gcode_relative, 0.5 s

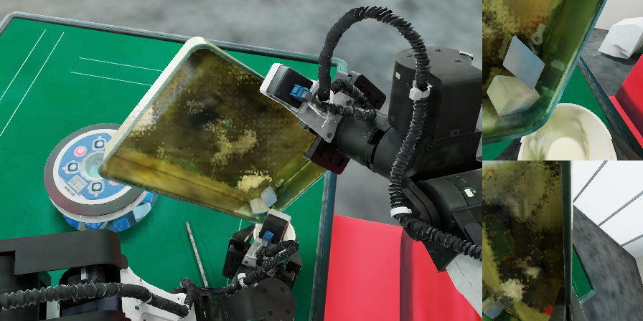R 329 0 324, 59 71 -39, 76 -32 56, 3. L 251 -7 76, 93 -18 -33, -20 -98 -2, 65. Camera -4 -3 720, 51 11 -85, 22 -98 1

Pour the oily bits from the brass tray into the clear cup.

T1 G91 G1 X-15.2 Y-7.4 Z2.3 A2.0 B-4.1 C-0.2 S0.0
T2 G91 G1 X0.0 Y0.0 Z0.0 A0.2 B0.1 C0.0 S50.4
